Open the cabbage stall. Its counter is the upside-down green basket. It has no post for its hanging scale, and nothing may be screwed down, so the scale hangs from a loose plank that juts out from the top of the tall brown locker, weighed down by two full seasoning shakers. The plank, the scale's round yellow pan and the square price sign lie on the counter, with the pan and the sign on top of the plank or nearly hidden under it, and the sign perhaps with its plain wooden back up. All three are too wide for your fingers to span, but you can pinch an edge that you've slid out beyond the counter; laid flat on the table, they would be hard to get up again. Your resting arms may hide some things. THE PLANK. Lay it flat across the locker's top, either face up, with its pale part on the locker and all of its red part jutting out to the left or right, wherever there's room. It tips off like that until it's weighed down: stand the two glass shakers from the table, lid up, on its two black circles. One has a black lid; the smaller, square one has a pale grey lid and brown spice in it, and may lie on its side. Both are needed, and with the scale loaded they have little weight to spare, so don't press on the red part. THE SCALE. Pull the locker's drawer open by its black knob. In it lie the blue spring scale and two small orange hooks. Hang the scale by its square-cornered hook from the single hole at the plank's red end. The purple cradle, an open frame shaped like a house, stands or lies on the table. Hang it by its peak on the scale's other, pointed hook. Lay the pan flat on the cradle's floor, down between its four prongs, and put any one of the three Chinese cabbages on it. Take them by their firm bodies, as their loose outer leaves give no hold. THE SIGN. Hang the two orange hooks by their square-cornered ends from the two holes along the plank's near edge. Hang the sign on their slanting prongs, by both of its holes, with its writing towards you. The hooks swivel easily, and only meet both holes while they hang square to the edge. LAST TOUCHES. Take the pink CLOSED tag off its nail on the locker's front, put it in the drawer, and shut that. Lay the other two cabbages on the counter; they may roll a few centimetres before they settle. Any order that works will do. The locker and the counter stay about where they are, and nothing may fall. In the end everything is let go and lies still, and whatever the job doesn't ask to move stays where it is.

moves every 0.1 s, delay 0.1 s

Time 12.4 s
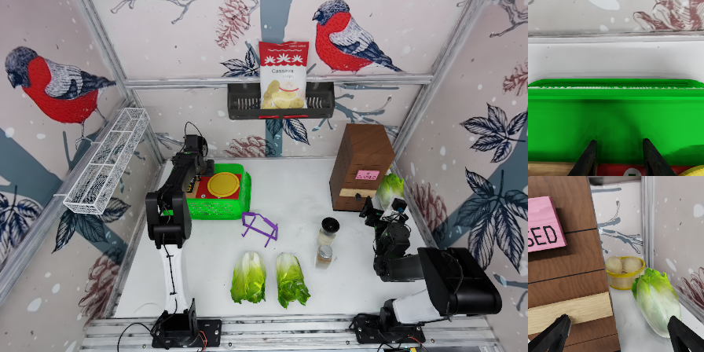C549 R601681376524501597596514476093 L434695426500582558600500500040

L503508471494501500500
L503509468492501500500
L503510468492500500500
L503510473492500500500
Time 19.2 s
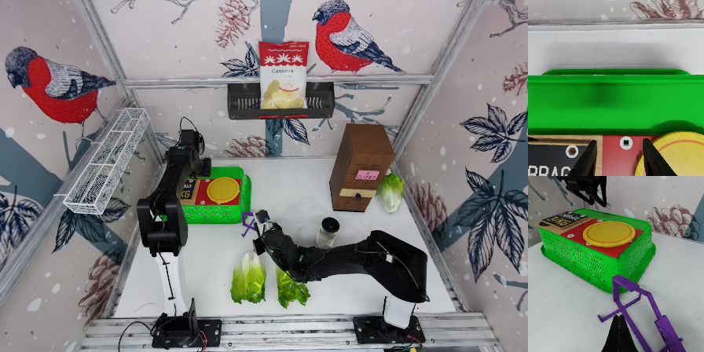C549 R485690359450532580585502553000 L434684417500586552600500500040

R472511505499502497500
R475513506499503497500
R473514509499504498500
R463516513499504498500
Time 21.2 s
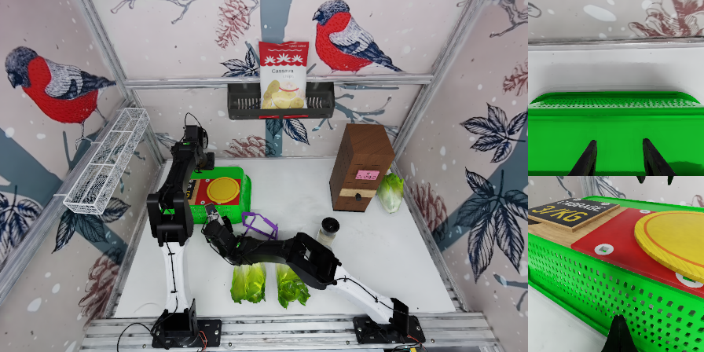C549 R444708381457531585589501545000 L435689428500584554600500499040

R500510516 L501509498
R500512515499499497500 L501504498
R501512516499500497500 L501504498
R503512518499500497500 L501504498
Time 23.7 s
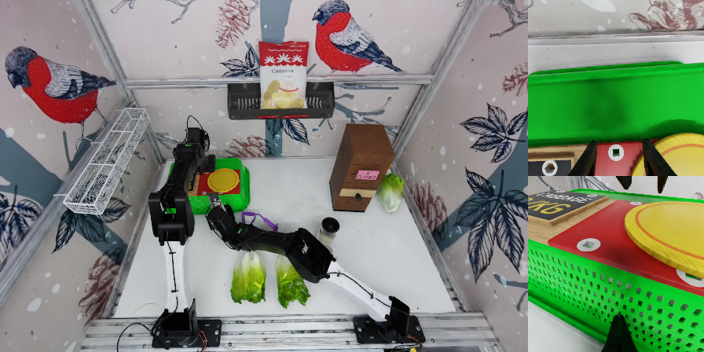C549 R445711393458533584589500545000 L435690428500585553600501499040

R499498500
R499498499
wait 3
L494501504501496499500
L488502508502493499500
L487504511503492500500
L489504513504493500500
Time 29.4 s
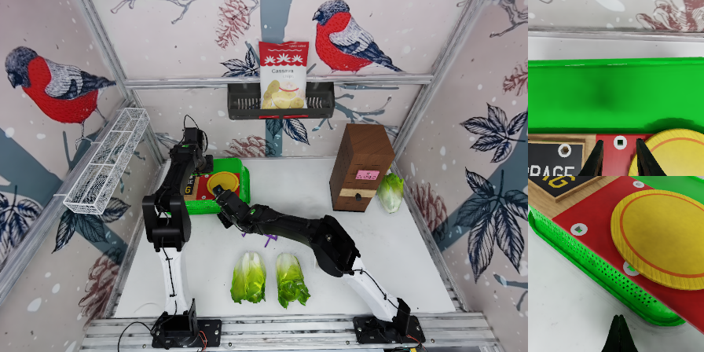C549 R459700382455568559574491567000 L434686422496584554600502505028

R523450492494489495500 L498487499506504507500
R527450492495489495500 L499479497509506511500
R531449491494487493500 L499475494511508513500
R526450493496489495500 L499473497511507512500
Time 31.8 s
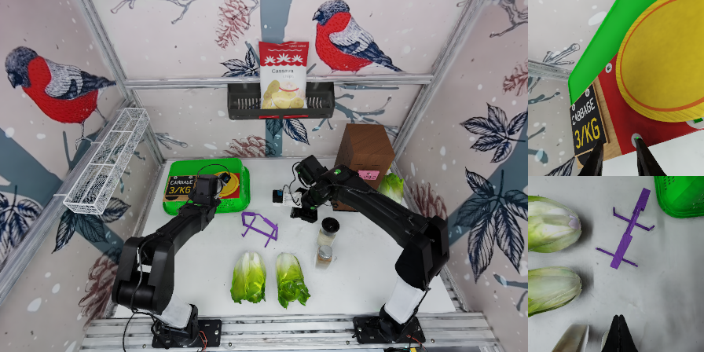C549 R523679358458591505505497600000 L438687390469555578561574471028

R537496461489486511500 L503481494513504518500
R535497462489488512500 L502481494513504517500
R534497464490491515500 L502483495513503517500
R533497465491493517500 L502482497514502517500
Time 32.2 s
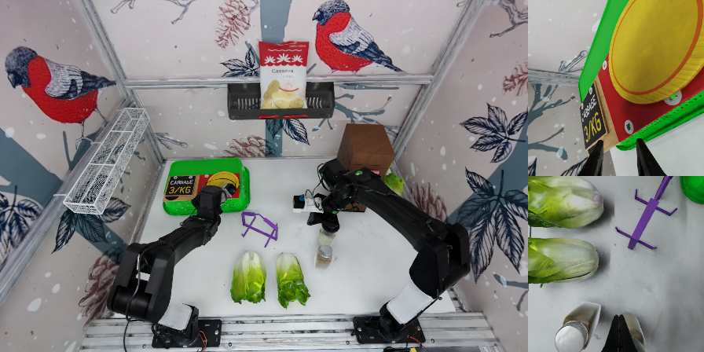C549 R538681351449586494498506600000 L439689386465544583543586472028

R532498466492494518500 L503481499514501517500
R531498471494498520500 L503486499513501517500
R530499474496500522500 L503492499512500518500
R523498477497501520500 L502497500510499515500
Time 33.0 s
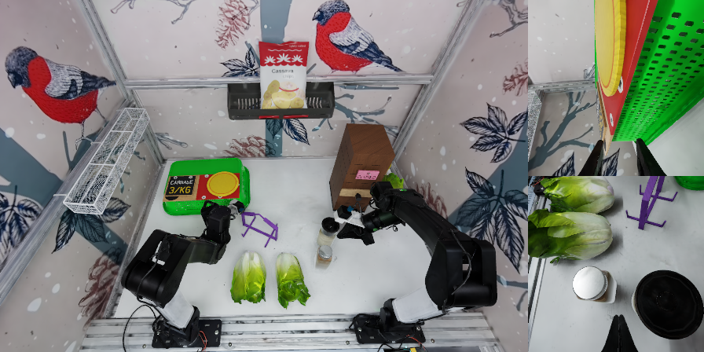C549 R561690346426567499508510599000 L442698382459528587510596474028

R513507513511505525500 L499484503508498502500
R507508514509503523500 L500483504508498500500
R503506513508502520500 L500488503506499500500
R500499508506502516500 L501490503505499500500
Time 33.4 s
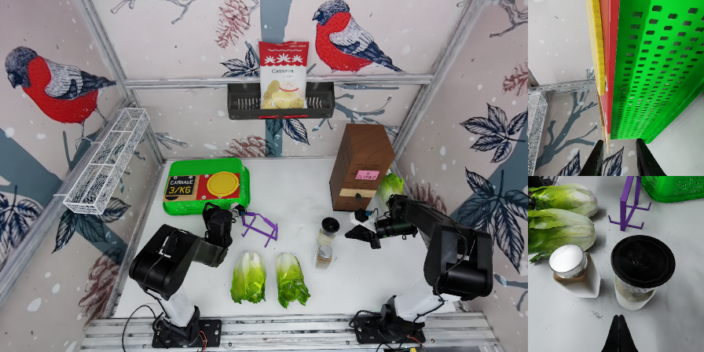C549 R567697351416553509512502599000 L441696382457523587508597478028

R498497505504502514500 L501493502503499499500
R497497503502501513500 L501497501
R497499502499502513500
R497499500498502512500 L501499501
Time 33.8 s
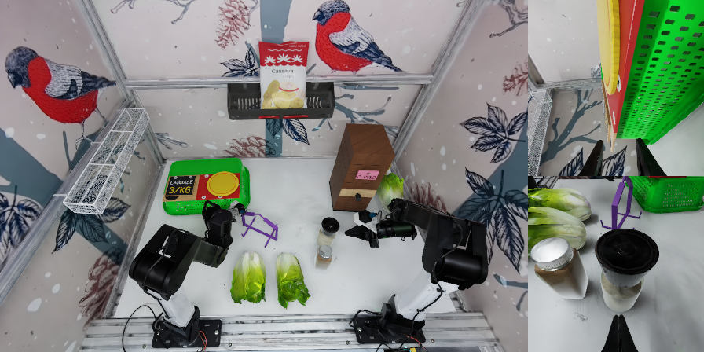C549 R569700355412545513513497599000 L441695382456521587508598481028

R497497500498502511500 L501499502
R497497499498502511500 L501499502
R498498499497502511500 L501499502
R498497499497502510500
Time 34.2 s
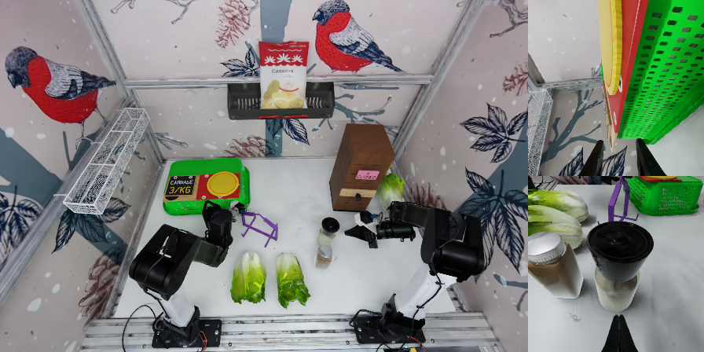C549 R569702356410542514514496599000 L442694383456520588509598482028

R497494498496502509500
R496491497497502508500
R496490497496502508500
R496490496496501507500
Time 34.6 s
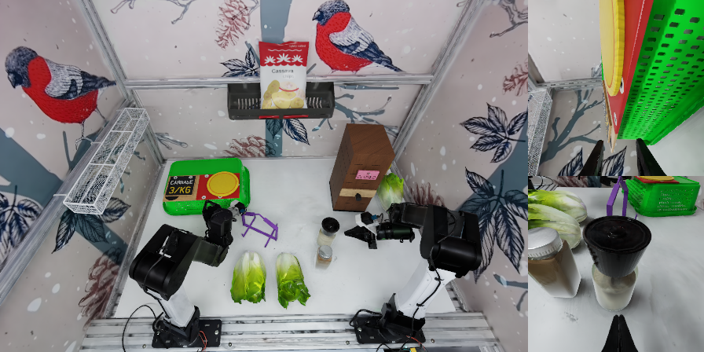C549 R569703357409540515514495599000 L442694383456521587509598481028

R496490495495501507500
R496490495495502507500
R497491496495502506500
R497493496495501505500
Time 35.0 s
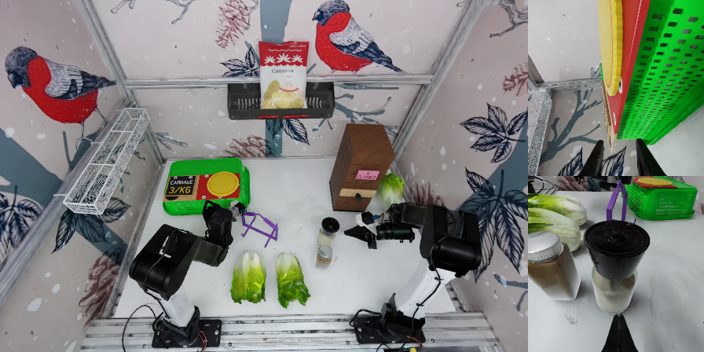C549 R569702356408537515515496599000 L442694383456521587509598481028

R498496496496500503500
R499498497497500502500
hold
hold
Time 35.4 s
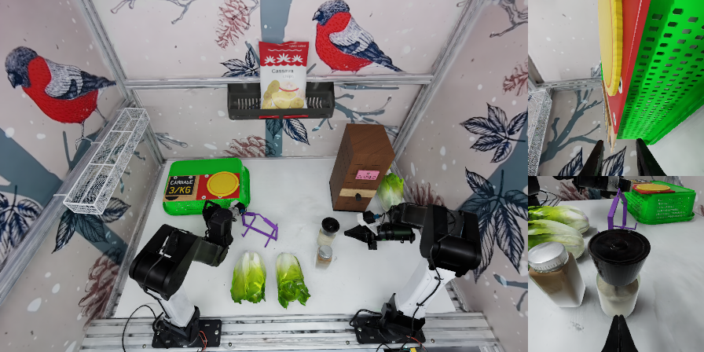C549 R568701355407534514516501599000 L442694383456521587509598481028

hold
hold
hold
hold
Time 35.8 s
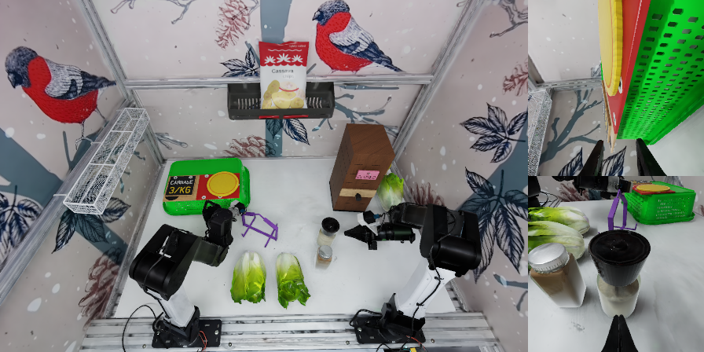C549 R568701355407534514516501599000 L442694383456521587509598481028

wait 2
L502498506502509501500
L504496513504517501500
L500499517503518502500
L495506516501514502500
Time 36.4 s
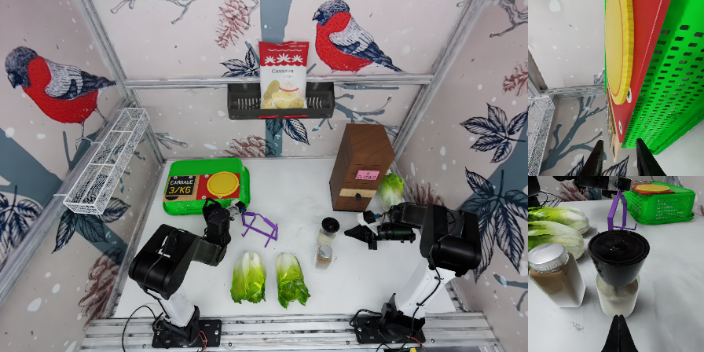C549 R568701355407534514516501599000 L442692386464518592508598484028

L496509513499511503500
L498508511499508502500
L498504510500505502500
L497502510501502501500
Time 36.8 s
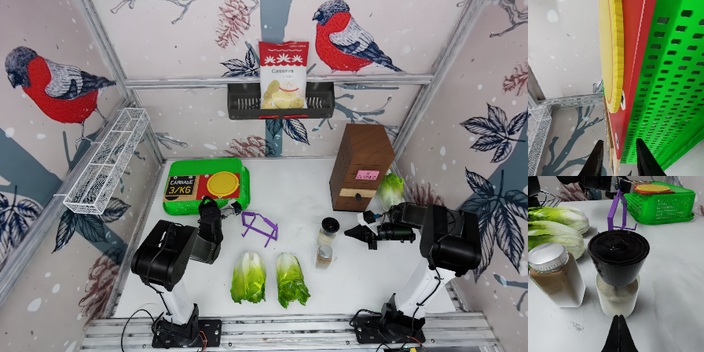C549 R568701355407534514516501599000 L440696389470520594506598481028

L497501508
L496502507
L495502508
L494503509
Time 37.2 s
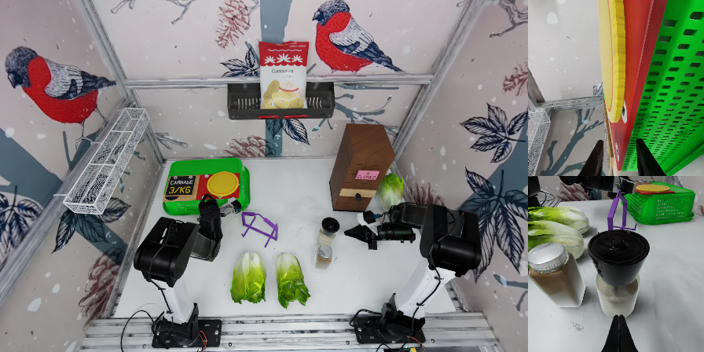C549 R568701355407534515516500599000 L439696392471519594506598482028

L495502507
L497502504
L498501501
L498501501
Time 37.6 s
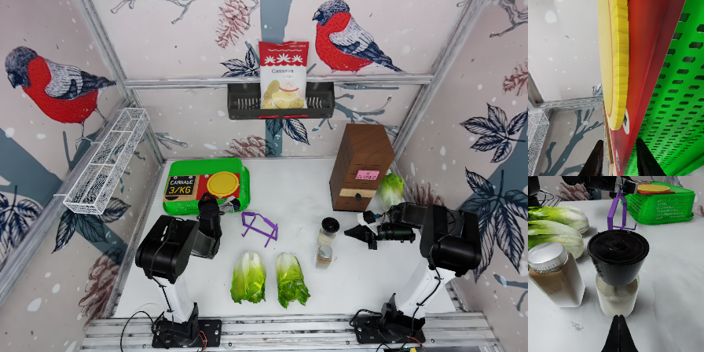C549 R568701355407534515516500599000 L439696393471519594506598482028

L498501501
L498501501
L497501501
L498501501
hold
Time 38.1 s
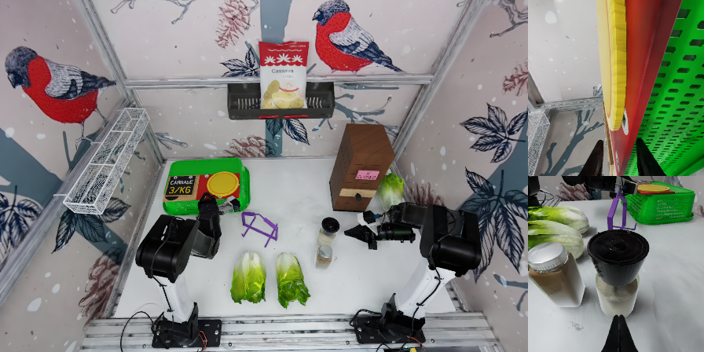C549 R568701355407534515516500599000 L438696393471519594505598482028

hold
hold
hold
R500500500500500499540 L500501499499499500471
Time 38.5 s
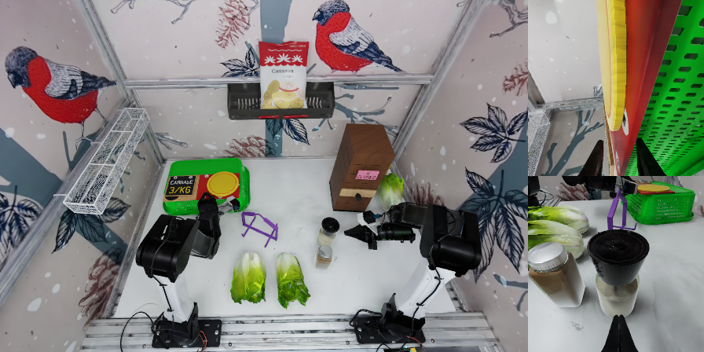C549 R568701355407534515516500599008 L438696393471518594505598482019

R500500500500500499540 L500501499499499500471
R500500500500500500540 L500501499499499500490
R499499500500500500540 L500510496496499499495
R499499500499500500540 L500513495495499499495
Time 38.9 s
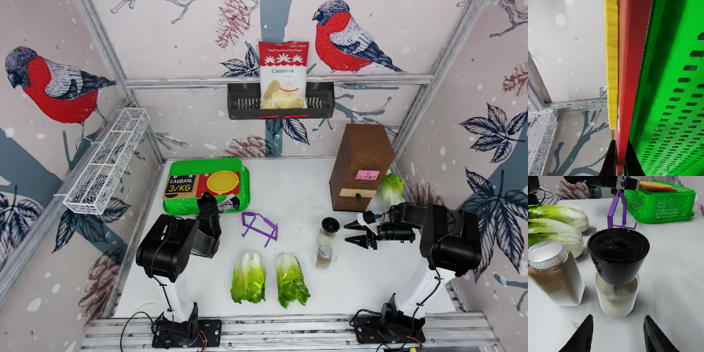C549 R568701356407535515515500599067 L438693395471514595503599486005

R499499500499500500524 L499512496495499499495
R499499500500500500508 L498512496495499499495
L498512496496499499495
L499511496496499499495
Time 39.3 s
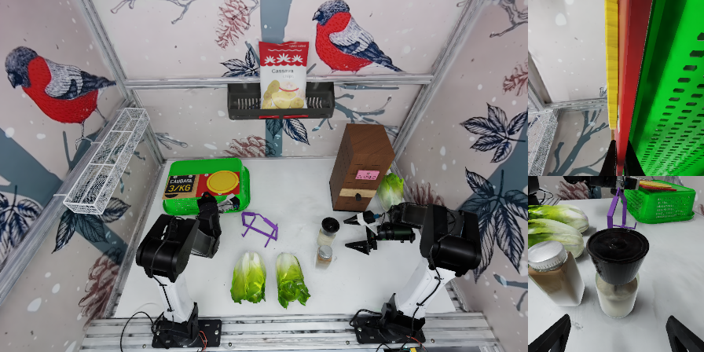C549 R569701356407535515516500599090 L438693395471514595503599486005

L499510496496499498495
L498510496496499498495
L498510496496499499495
L498511496495499500495
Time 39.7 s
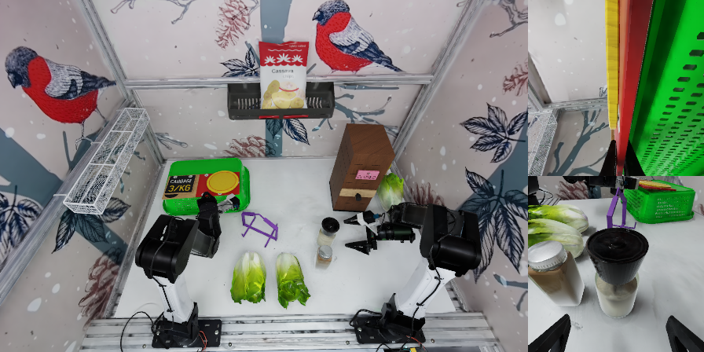C549 R569701356407535515516500599090 L438693395471515595503599485005

L500508494494499501495
L501504493494500503495
L500503492491500504495
L499503492489500505495
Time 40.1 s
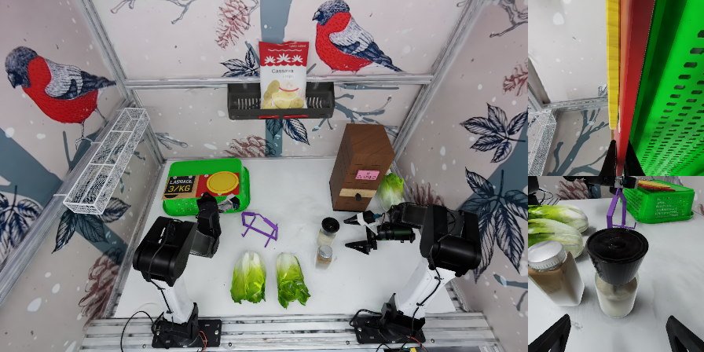C549 R569701356407535515516500599090 L438692393471518594504598483005

L498503495485500505495
L496504498482500505495
L497503502479501504495
L498502502478502504495
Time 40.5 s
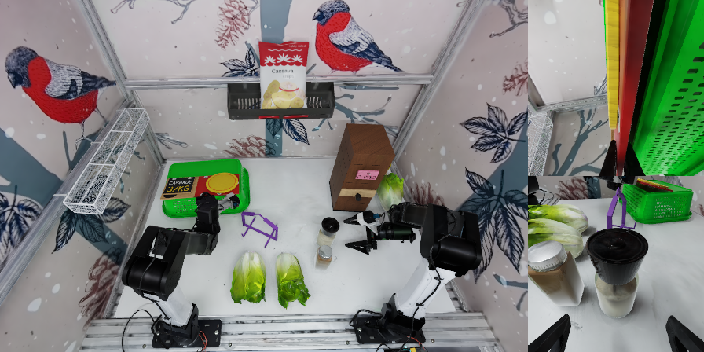C549 R569701356407535515516500599090 L438689393470529591505596471005

L498501503478502504495
L498500503478503504495
L497499502478503504495
L497498502478504504495
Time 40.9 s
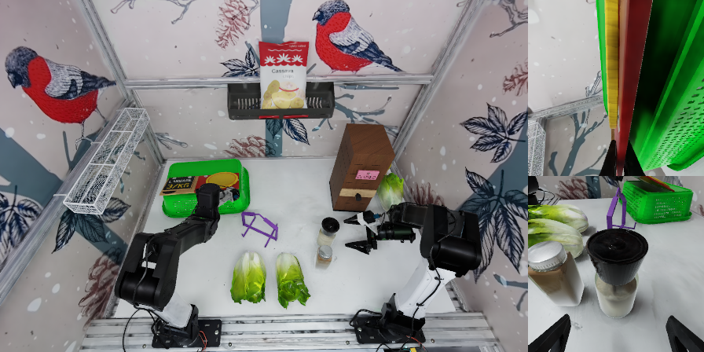C549 R569701356407535515516500599090 L438685395469543585506590456005

L496498501477504504495
L496497501477505504495
L497497502478505503495
L499497503478506503495
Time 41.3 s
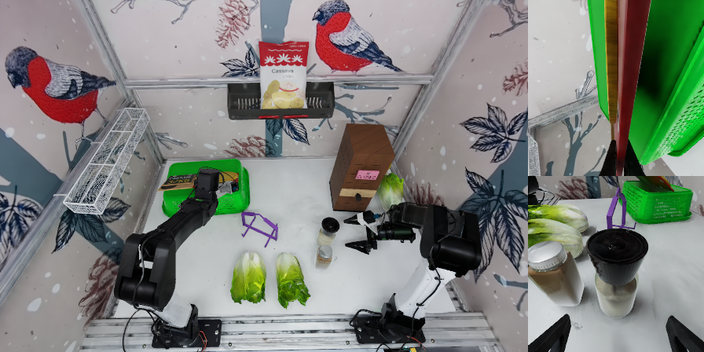C549 R569701356407535515516500599090 L438681396469556577508582443005

L499497503478506503495
L499496503478507503495
L499490509483507503495
L500484516488507503496
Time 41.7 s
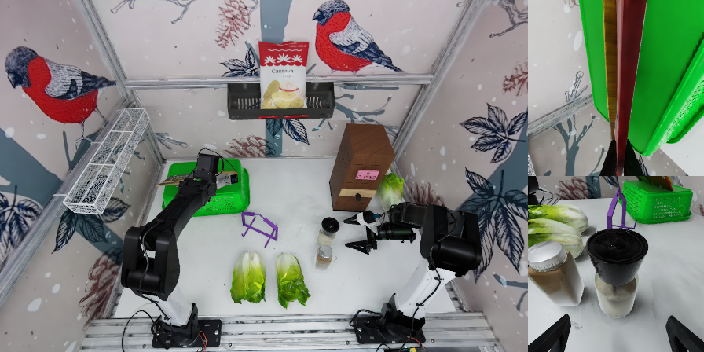C549 R569701356407535515516500599090 L437677398469568566510571431005

L500488514492508503496
L501491511496508503496
L503493505500509503496
L504492502503509503496
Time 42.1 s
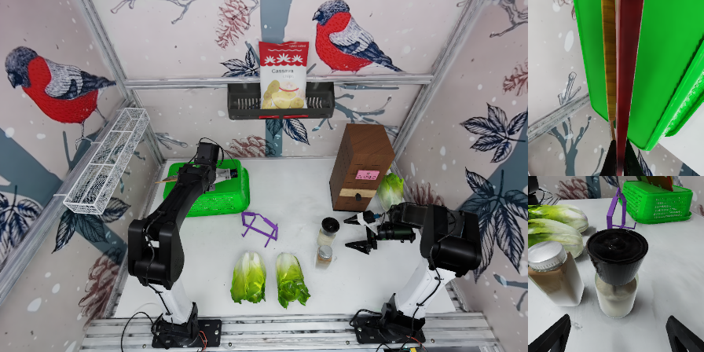C549 R569701356407535515516500599090 L437675399469573561511567426005

L504492498505509503496
L505492494506508504496
L506492490508508504496
L506492489510508504496
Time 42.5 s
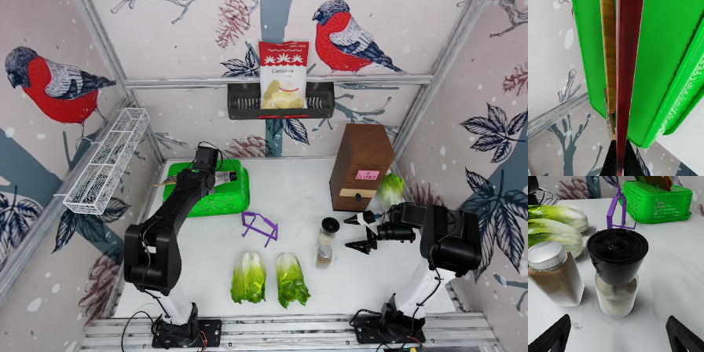C549 R569701356407535515516500599090 L436676394468570564511570429005

L506494488510508504496
L507493490509509504496
L507493494507509504496
L508493497506509503496
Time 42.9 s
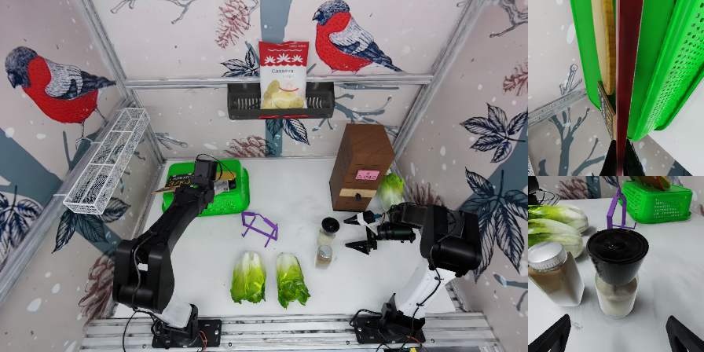C549 R569701356407535515516500599090 L436677388467566568511574434005

L508493499505509503496
L508493499504509503496
L508494499503509503496
L509495499503509503496
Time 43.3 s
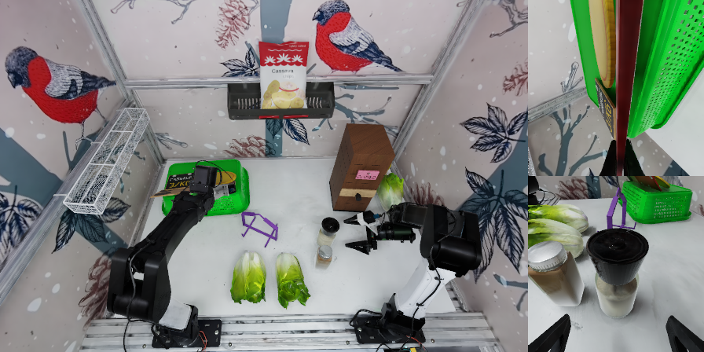C549 R569701356407535515516500599090 L436678386467564569511576435005

L509495499503510503496
L509495500503510503496
L509495502502510503496
L509494505501509503496
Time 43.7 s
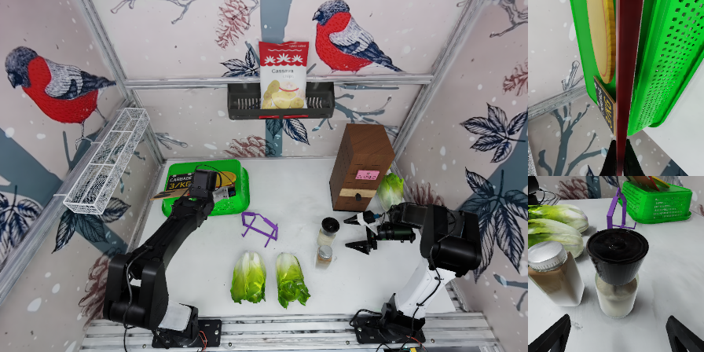C549 R569701356407535515516500599090 L436678383467563571510577437005

L509494506501509503496
L509494506501509503496
L509494506501509503496
L508494506501509503496
L508495505500509503496
L507495505500508503496
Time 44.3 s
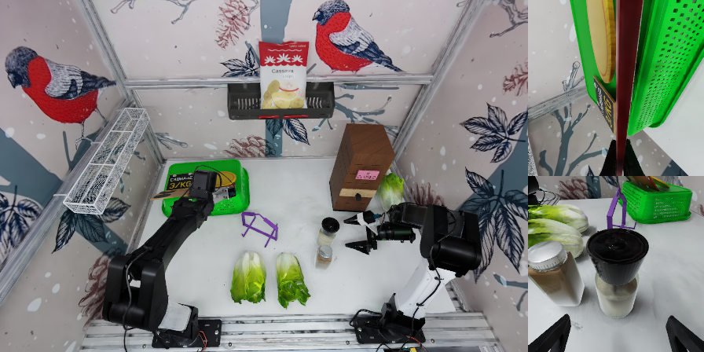C549 R569701356407535515516500599090 L437678384468563571509577436005

L505496504500506503496
L503496503501504503496
L501496502501502502496
L499496501
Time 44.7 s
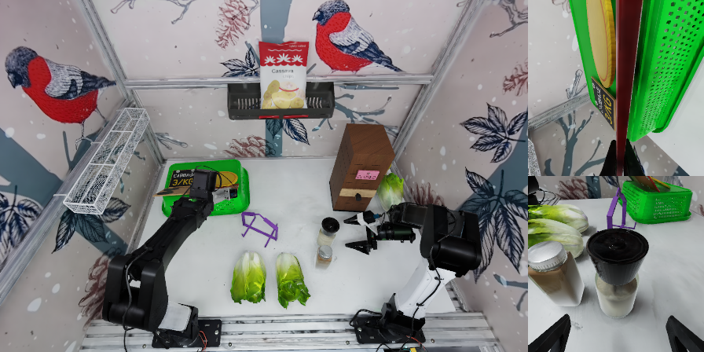C549 R569701356407535515516500599090 L439678385472563573504577436005

L498497500
L498497500
L498498500
L497498500
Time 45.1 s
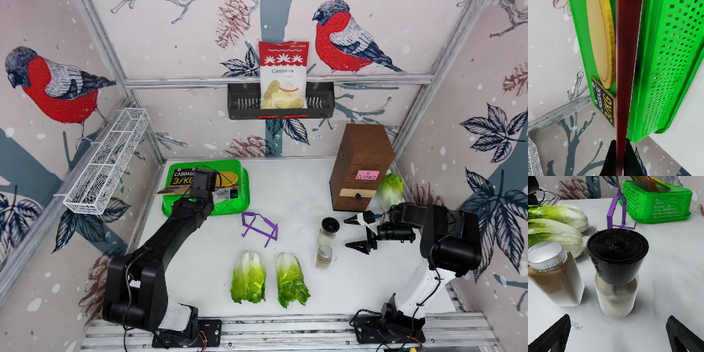C549 R569701356407535515516500599090 L439678385473562573503577436005

L497498500
L497498500
L498498500
L498498500
L498498500
R490504508501502500486 L497496490504498500496
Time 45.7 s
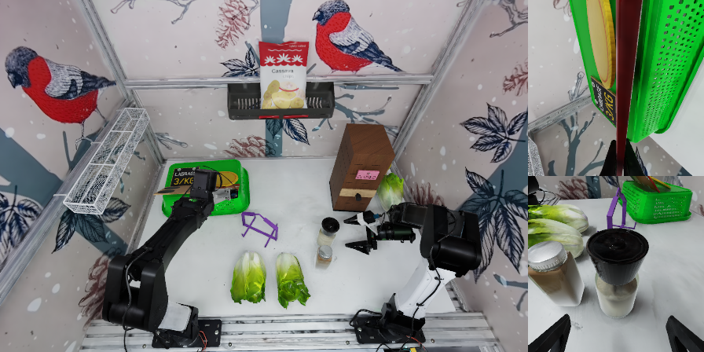C549 R569701356407535515516500599090 L439678385473562573503577436005

R480508516502503499486 L497495481508497500496
R471509517502503500493 L497497468510496501496
R469507520503502500500 L496498463511496501496
R481503519503503501500 L495497477509496500496
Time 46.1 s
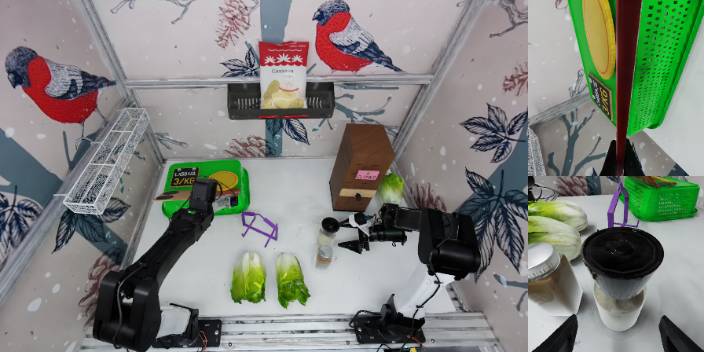C549 R560705356408536514515500599077 L440679375472558577502580440005

R485501515503503501500 L494498477508495500496
R486501510503502501500 L495500474508495500496
R488500507 L495499477508495500496
R487500505502499501500 L496485477513494496496
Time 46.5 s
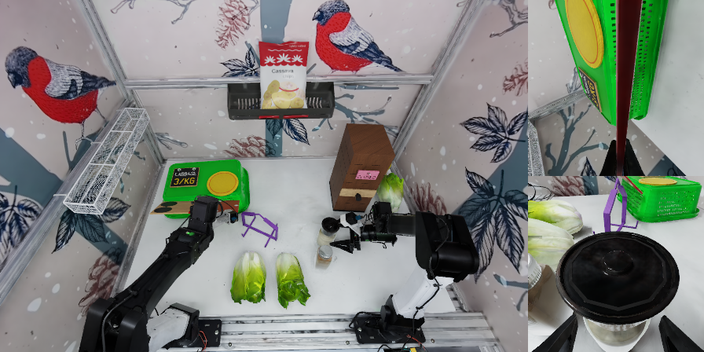C549 R555706357408536515516501599077 L440685362471559576497578438005

R488501505 L498469479519493492496
R490501503 L499468484519493491496
R493501503 L505461492519491484496
R498498506 L510456501519490478496
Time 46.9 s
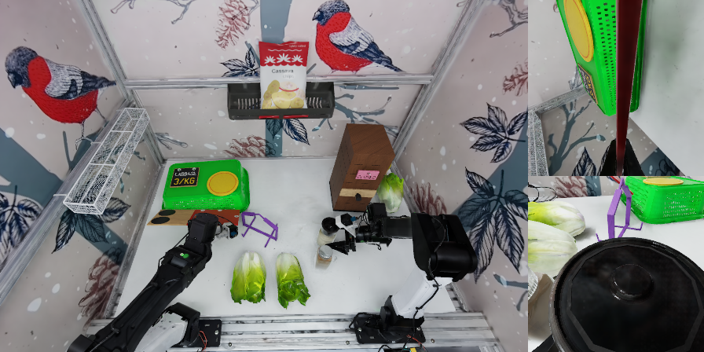C549 R552707357407535514516501599077 L441682354473553580500584445005

R499497507 L517449508520490472496
R499498505 L519437515524488467496
R499498505 L520431520526487464496
R499499504 L521434521525486463496
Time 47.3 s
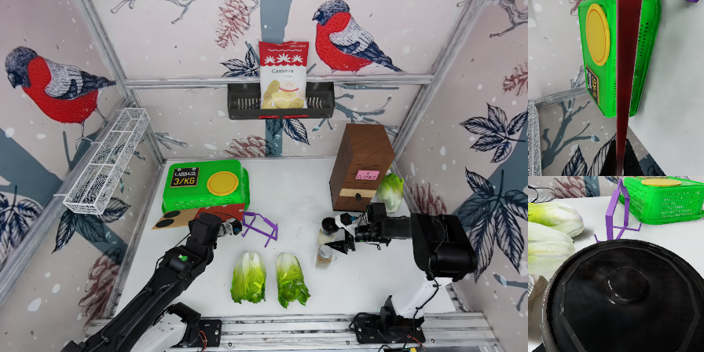C549 R552707357407535515516501599077 L447674354480550584518586453005

R499499503 L522439520522487463496
L522441520521487463496
L522440519521488462496
L522440518520488462496
